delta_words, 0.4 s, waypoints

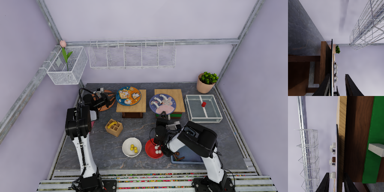R 116 764 491, 24 1 97, 2 100 -2, 24. L -206 744 636, 80 -1 59, 0 -100 -1, 25. Camera 887, -1 77 64, 100 1 0

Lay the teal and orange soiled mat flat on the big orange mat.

R left 2 up 2 away 4 tipaway 0 close 1 L down 20 away 2 tipnear 2 ccw 1 tipright 1 close 1
